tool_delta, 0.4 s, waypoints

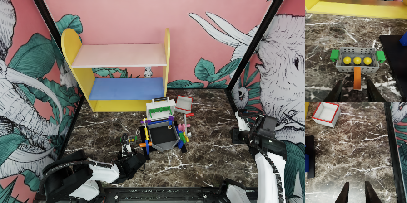R 389 657 353, 0 77 64, 100 -1 0, 23. L -143 837 349, -14 48 86, 99 0 16, 37. Camera 878, 0 77 64, 100 0 0

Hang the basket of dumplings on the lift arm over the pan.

R500500500500500500501 L493503517496499502501
